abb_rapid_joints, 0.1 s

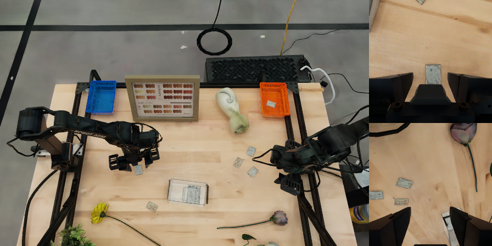R joints 24 46 45 -68 -1 45, -71 -308 165, -15 31 -94, -92 30 24, 49. L joints 8 97 51 -43 14 -97, -20 185 43, -26 -5 -97, -23 97 1, 53. Camera -275 -10 1047, 40 2 -91, 1 -100 -1
T_ROB_R: MoveAbsJ [24.5,46.3,45.5,-68.1,-1.0,44.7], vmax, fine, tool0;
T_ROB_R: g_MoveTo 49.1;
T_ROB_L: MoveAbsJ [7.9,96.6,51.2,-43.4,14.5,-97.2], vmax, fine, tool0;
T_ROB_L: g_MoveTo 52.8;

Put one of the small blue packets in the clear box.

T_ROB_R: g_MoveTo 48.4;
T_ROB_L: MoveAbsJ [8.2,96.7,50.5,-43.0,14.4,-97.4], vmax, fine, tool0;
T_ROB_L: g_MoveTo 53.0;
